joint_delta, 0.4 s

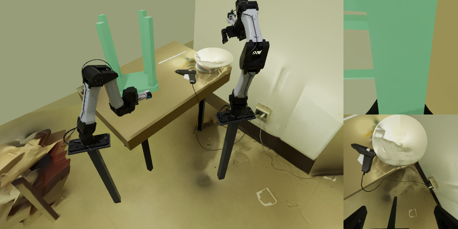R joints -13 76 98 -83 -5 -12, 278 -448 1004, 49 -1 -87, 1 -100 2, 95. L joints -60 116 28 71 -50 75, 302 138 753, 97 -15 -19, -19 1 -98, 36. Camera -777 97 1610, 69 -12 -72, -21 -98 -4

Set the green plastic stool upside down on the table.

L505464508382525440558
